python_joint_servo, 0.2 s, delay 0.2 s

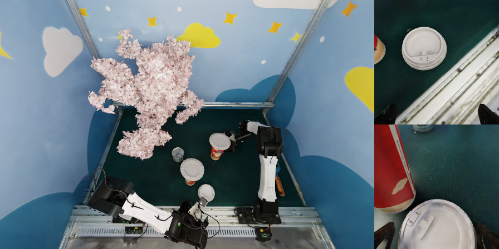R joints 1 141 100 -67 -58 -110, 406 -184 25, -13 86 -50, 99 13 -2, 91. L joints -108 87 41 -22 -40 -57, 12 -5 64, 52 -46 -72, -67 -74 -1, 91. Camera -132 56 888, 64 -1 -77, 0 -100 1
right.servo_j([0.022, 2.467, 1.745, -1.161, -1.015, -1.926])
right.gripper.move(0.091)
left.servo_j([-1.877, 1.516, 0.711, -0.386, -0.701, -0.998])
left.gripper.move(0.091)

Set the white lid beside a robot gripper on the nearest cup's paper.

right.servo_j([0.025, 2.466, 1.742, -1.141, -1.014, -1.909])
right.gripper.move(0.081)
left.gripper.move(0.092)
